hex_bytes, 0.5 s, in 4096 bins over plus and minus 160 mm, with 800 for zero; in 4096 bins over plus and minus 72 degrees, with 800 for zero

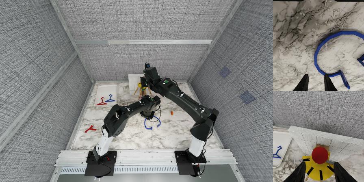R 66 467 504, -18 50 84, 97 -2 22, 50. L 84 733 322, 1 100 1, 89 -1 -45, 29. Camera 796, 0 77 64, 100 0 0

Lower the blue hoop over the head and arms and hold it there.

80080080080080080072C82780E86F7F38107FFB08
